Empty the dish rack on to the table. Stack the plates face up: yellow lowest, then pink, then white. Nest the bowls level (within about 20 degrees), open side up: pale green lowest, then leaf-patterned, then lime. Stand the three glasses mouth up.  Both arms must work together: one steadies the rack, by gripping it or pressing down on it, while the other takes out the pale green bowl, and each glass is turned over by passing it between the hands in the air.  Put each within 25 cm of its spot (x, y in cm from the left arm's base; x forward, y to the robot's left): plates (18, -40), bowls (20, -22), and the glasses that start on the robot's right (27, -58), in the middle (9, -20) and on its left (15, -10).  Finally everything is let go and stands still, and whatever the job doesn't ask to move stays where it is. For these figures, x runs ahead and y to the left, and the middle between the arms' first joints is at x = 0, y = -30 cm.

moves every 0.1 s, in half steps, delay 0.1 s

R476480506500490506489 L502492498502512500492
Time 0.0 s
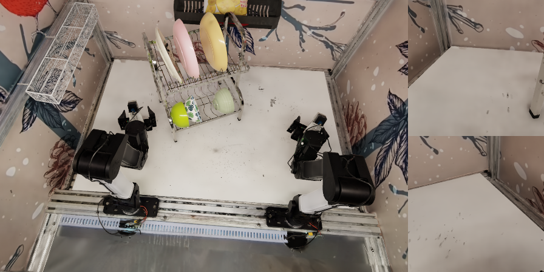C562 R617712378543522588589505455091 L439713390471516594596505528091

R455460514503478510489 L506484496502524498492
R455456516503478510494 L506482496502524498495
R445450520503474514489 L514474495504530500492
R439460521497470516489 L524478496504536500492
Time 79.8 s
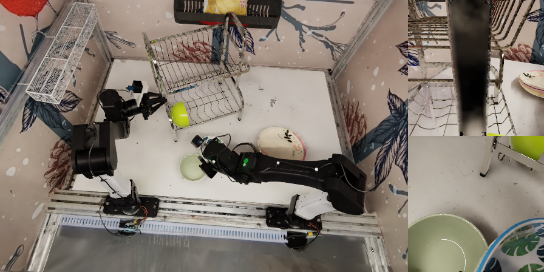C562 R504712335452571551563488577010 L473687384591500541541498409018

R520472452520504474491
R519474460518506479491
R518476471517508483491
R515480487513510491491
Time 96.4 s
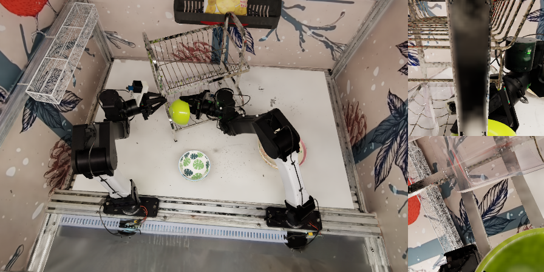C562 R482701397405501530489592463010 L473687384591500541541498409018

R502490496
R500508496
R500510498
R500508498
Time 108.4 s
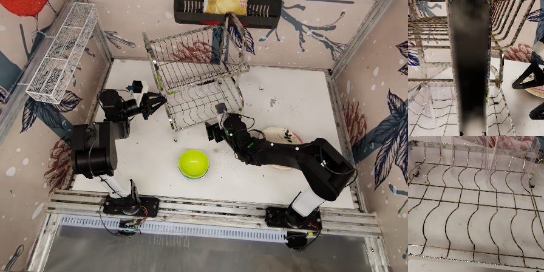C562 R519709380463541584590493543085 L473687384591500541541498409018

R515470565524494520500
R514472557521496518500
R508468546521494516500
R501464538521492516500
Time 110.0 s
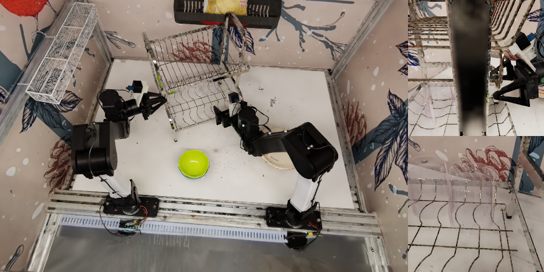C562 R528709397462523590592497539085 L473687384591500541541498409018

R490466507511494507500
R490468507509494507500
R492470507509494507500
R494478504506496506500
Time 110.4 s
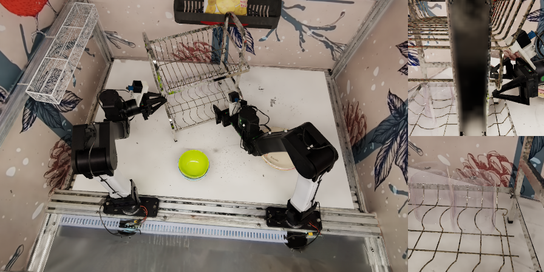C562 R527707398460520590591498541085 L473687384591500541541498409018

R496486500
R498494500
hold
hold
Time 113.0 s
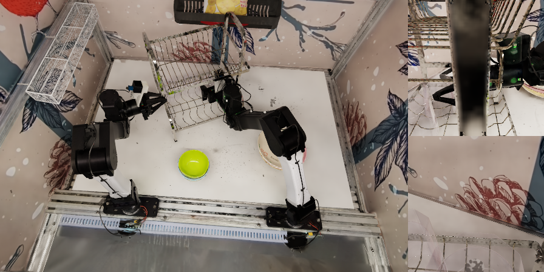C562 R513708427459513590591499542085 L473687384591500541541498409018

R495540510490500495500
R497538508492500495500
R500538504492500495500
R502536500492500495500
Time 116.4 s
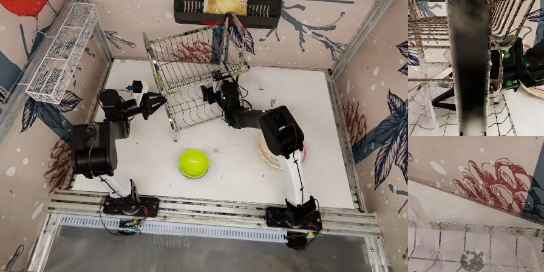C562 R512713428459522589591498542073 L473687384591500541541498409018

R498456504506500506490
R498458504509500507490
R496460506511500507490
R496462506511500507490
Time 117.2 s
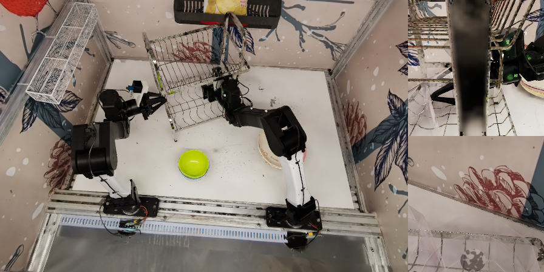C562 R512709428459520589591498542073 L473687384591500541541498409018

hold
hold
hold
hold
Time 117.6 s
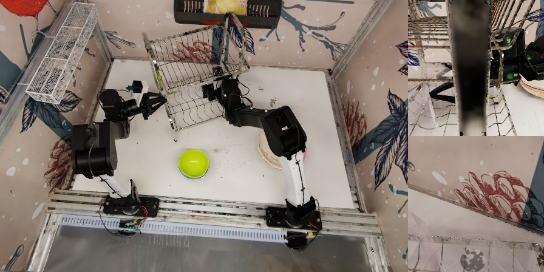C562 R512707429459518589591498542073 L473687384591500541541498409018

R500504500
R500504500
R500504500
R500504500
R500506500
R500506500
R505504488
R510502477
R519504460
R528504446
R535500435
R537496431
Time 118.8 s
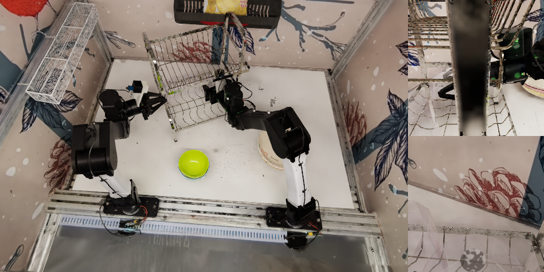C562 R516708422459519589591498542073 L473687384591500541541498409018

R537486429
R535478429
R533468431
R531464431
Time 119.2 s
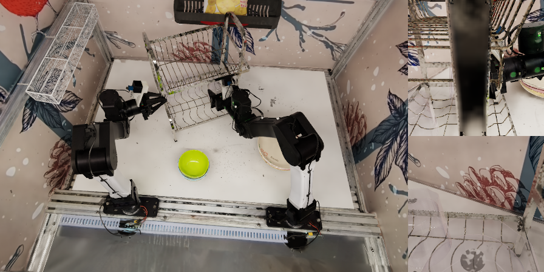C562 R521703412459518589590498543073 L473687384591500541541498409018

R532466427 L500504498498504500540
R534474425 L500502498500504500540
R526500446494504496490 L502500496498504500533
R528514444490504495490 L503486492502508500500
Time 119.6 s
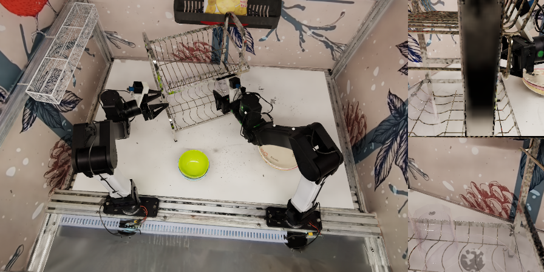C562 R526690402457511590590499543073 L473690385591501543543496410058

R531528435485504493490 L505482492504508500500
R531540437483504491490 L503480492504508500500
R533530433485504491490 L495480488504506500500
R537526431487504493490 L483480487504504500500
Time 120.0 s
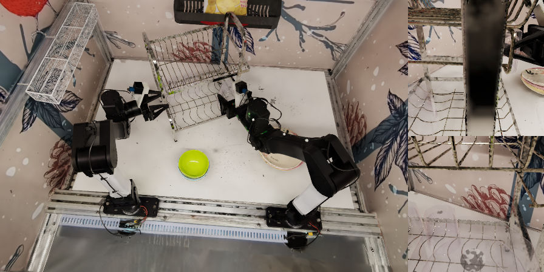C562 R530685393458511590590499543073 L473690384591501541541496409059

R535538433485504491490 L481482489
R533538431478502496490 L463486485
R527536430472500500490 L450488478
R522542424462498505490 L459486463510500501508
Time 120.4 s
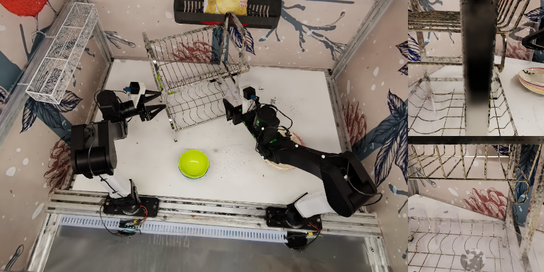C562 R534680383457510590590501543073 L468689383591501542542496409059

R518544424455496510490 L478486450516498503508
R509554431445494514490 L511484433527498506512
R503566434437492515490 L524478426537496509509
R495570438435490517490 L536472427543494511513
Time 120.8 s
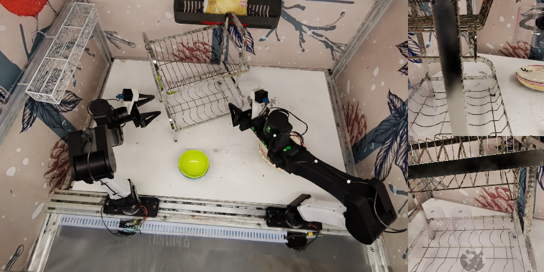C562 R537675372453515587588518545073 L467688374591499542542504409074

R490562443435490517490 L545472432545494511508
R489550459447492514490 L538478453537494507500
R487540461451492514490 L541482459537492507508
R487538459451492516490 L545486462537488507508
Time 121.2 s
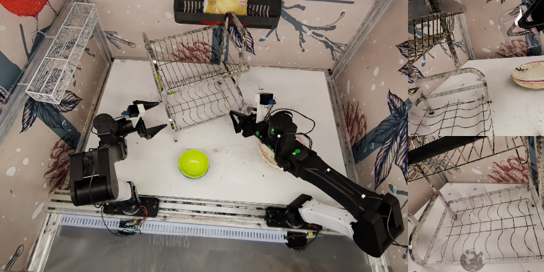C562 R537676365447527580582537543073 L474684363591495541541525412085

R489538461455492514490 L545490464533488505505
R489532457455490516490 L548492466533486507500
R487528457453490518490 L548498472531484506500
R487528461457492513490 L542504479525484506500
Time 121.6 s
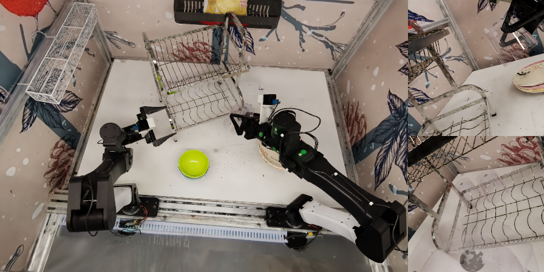C562 R536675360440532573575553538073 L484679353592489538539546420090

R489526459455492516490 L543506481529482508500
R488526455451490518490 L547508482531480508500
R489530461457492513490 L539512487525482508500
R489526457453490516490 L539510485529480510500
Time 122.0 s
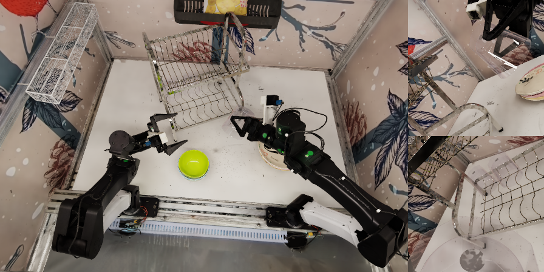C562 R535672354433535566567567532073 L494677344593484534537561430090

R488524453449490518490 L539506485535478511500
R491526463459492513490 L529512492525480510500
R493522458457492515490 L529512490529478510500
R492522454453490516490 L531510488533476511500
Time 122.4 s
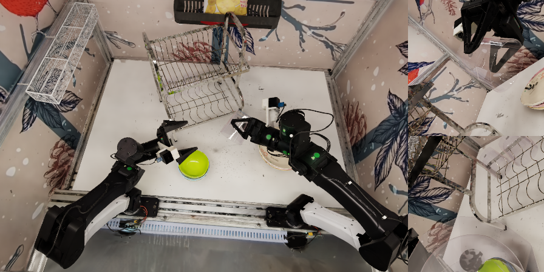C562 R534670348427536558557578524073 L500676340592480535538574444090

R492520448447490520490 L544504467541480513500
R492516444448490522490 L542498467545478513500
R493522458457492513490 L521502490533476509500
R493524462459492511490 L514502497531474508500
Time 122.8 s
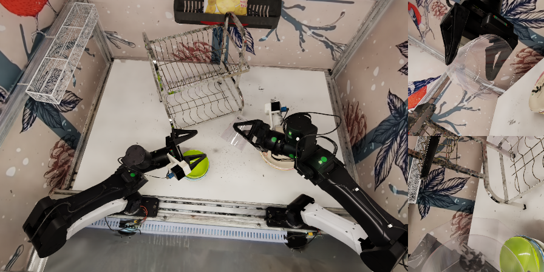C562 R534668342420534550546588514073 L508675330593478530534584458090

R491528467459492509490 L512500497529476506500
R493528466460492507490 L517500485529482506500
R494528474468492504490 L511500493522486504500
R494528478470492502490 L506496500520484502500
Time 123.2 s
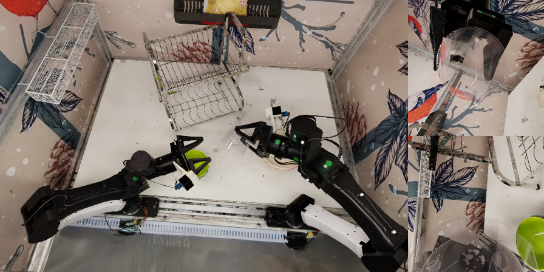C562 R534666336415532543537593503073 L512676326592478532531591472090

R493530483472494500490 L504490500518486499500
R495532484472494498490 L504486494518490497500
R495532486474496498490 L504484494516492495500
R495530486476494498490 L502482494516492495500
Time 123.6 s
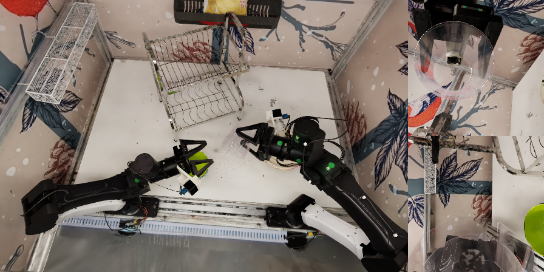C562 R533665334413531539532595497073 L514677325592479533528594480090

R495530486478496498490 L503482492513492493500
R495530486478494498490 L503480492513492493500
R493534490480496496490 L502482496511492493500
R494538494481496493490 L496480502507492491500
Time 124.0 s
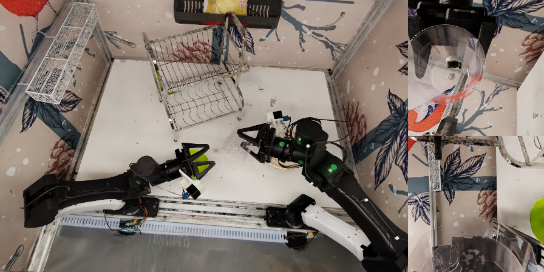C562 R534664332412529538529596494073 L516677322592479532527595486090

R494540498481496491490 L492480505505494492500
R494542500483496491490 L492480505503496490500
R494542500485496489490 L494482502503496490500
R494542500485496489490 L496484504501496492500
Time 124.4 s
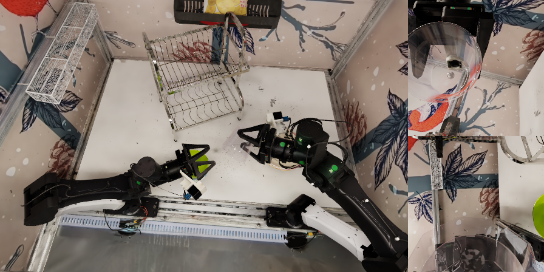C562 R533664331411529537528596493073 L516677323592478533527595488090

R496538500487498491490 L494484502501498492500
R496530500489498493490 L496492500
R498520500494500494490 L498494500
R498514500
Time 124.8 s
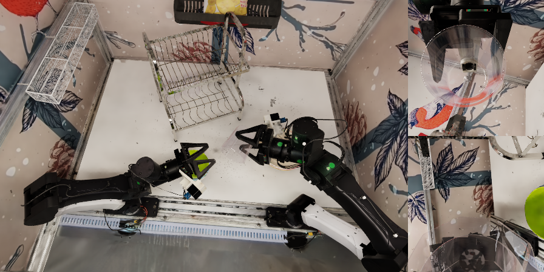C562 R533668332412534534532594487073 L515674323590474534531594489090

R500506498
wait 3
L502504498
hold
hold
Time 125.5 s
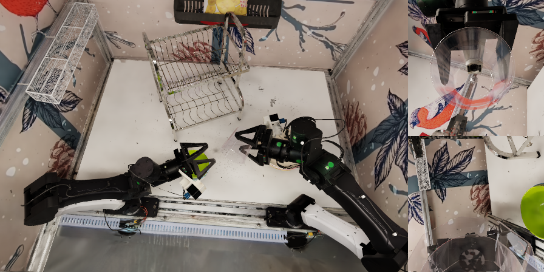C562 R533669332413535534533594487073 L515674323590474534531594489090

hold
hold
L521494508
L541488517
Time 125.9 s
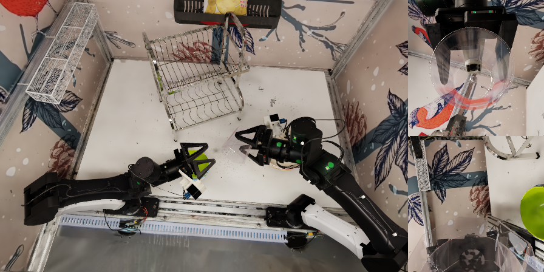C562 R533669332413535534533594487073 L515675323591475534531594489090

L558476520
L559448515503500492500
L537436507507500485500
L528430502507500481500
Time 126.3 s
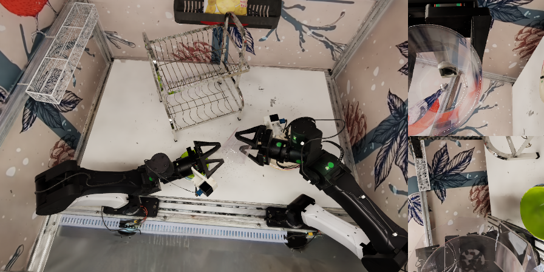C562 R533669332413535534533594487073 L525678326592482534524596486090

L528444500505498486500
L528454500505498490500
L526458498505498492500
L524464494506500494500
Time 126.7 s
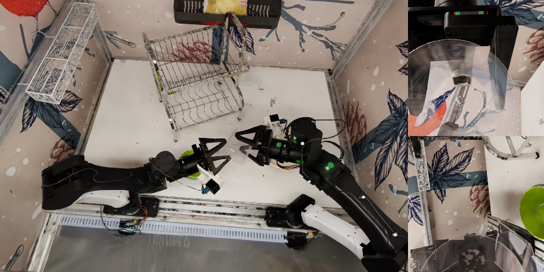C562 R533669332413535534533594487073 L528674327591478535528595487090

L525466492506500496500
L523470492504500496500
L522474494
L520476496
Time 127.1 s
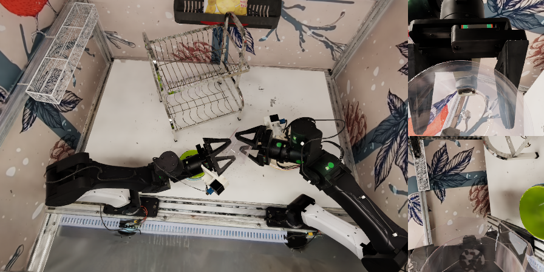C562 R533669331413536534533593487073 L531672325591477534529595486090

L520476494
L516478495
L512480497
R500496502 L508482499506498500500
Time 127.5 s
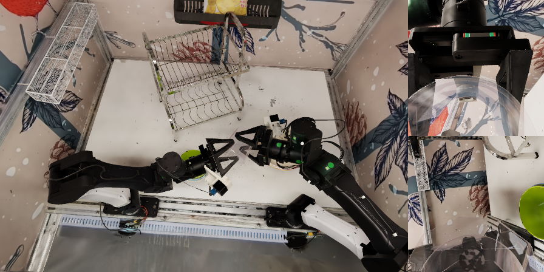C562 R533669331413536534533593486073 L533671324591477534529595486090

L506482500506498500500
R500496502 L506482500506498500500
R500496502 L506482500
L506486502
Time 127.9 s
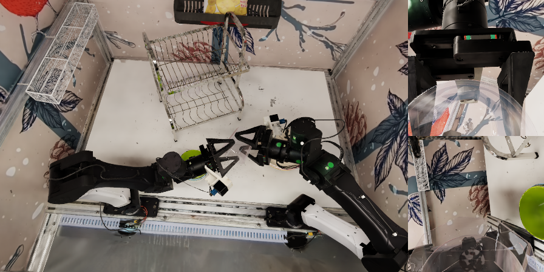C562 R533669332413536534533593487073 L534670324591476534530595487090

L504494502
hold
hold
hold
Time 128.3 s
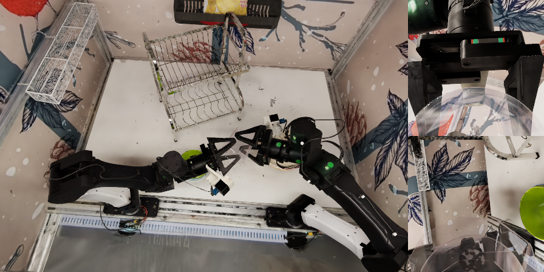C562 R533669332413535534533594487073 L534669324591475534530595489090

hold
L500498500500500498460
L500498500500500498460
L500498500500500498460
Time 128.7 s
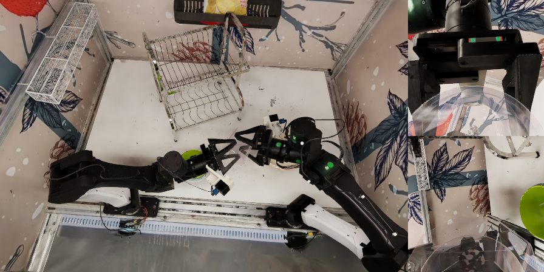C562 R533669331413535534533594487073 L534669325591476534529595489079

L500498500500500498460
L500498500500500498460
hold
hold
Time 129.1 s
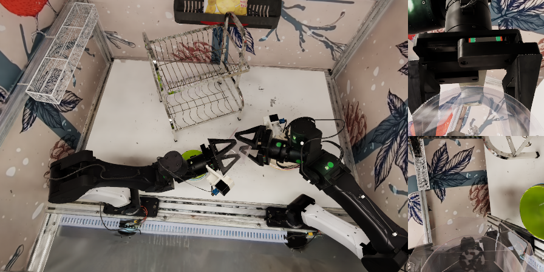C562 R533669332413535534533594487073 L535669325591476534530595489079

hold
hold
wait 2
R500498500500500502519
R500498500500500502519
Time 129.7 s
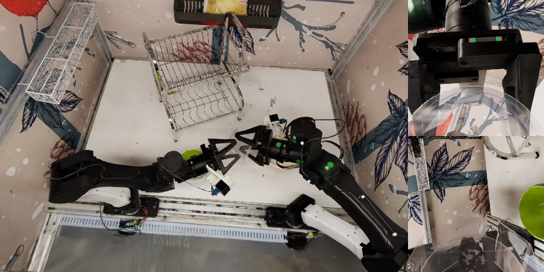C562 R533669332413535534533593487073 L535669325591476534530595489079

R500498500500500502517
R500506498 L496492498
R500506498 L496492498
R502506498 L496490498
R514506495 L496486498
R525508488 L496482498
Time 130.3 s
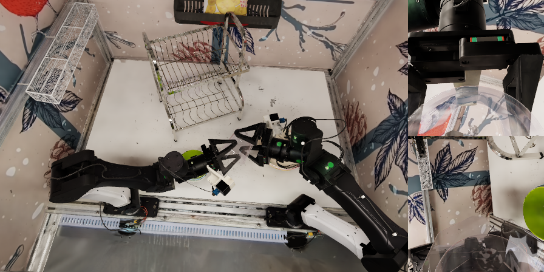C562 R533668332412534534531594488090 L535670325591476535529595489079

R543504481 L496480500
R554508474498498494500 L498480500
R560512467493496492500 L500484500
R561510459491492491500 L500482500
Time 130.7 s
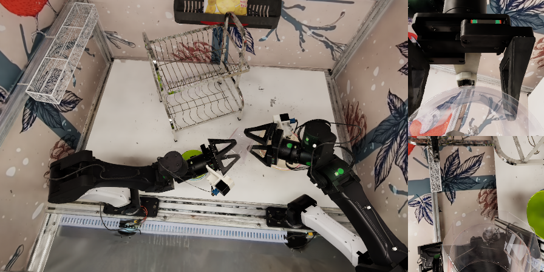C562 R541663330412528539527596492090 L535670325591478535527595488079

R562526473493494487500 L502484500494500496490
R563544487495496482500 L502484500488498497490
R537554485491492485500 L506494500478496500490
R512550479487488489500 L508500501470494500490
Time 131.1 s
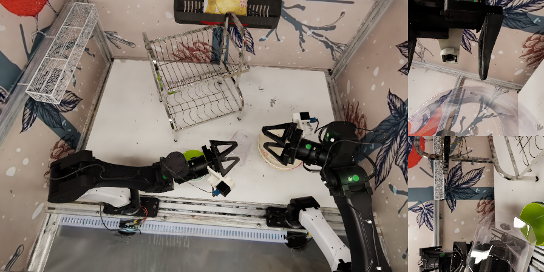C562 R553661332417529547531595496090 L536675324592485536522596483079

R492542473483484493500 L510506503462490503490
R494536478484490495500 L511512507458488505490
R497534484482494495500 L513518509452486508490
R497534486482494495500 L513524511451486510490
